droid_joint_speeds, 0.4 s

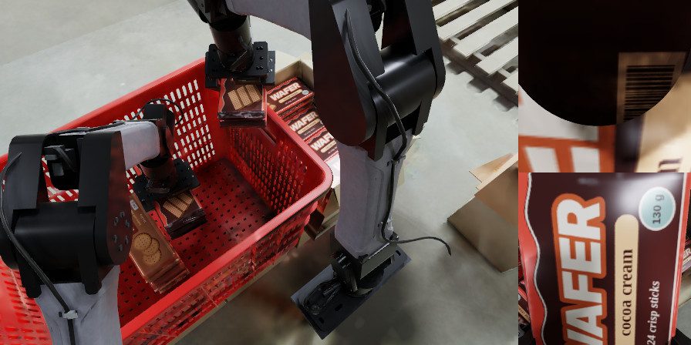R joints -3 106 89 -62 12 34, 386 -254 436, 15 -21 -97, -62 -78 7, 77. L joints -33 139 92 -40 -4 -29, 377 -34 233, 9 3 -100, -9 -100 -4, 76. Camera -6 2 911, 40 -30 -87, -60 -80 0

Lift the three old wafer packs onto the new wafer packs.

[0.28, -0.02, -0.18, 0.19, -0.09, -0.33, 0.22, 0.29, -0.21, -0.37, 0.14, 0.04, 0.28, 0.21]
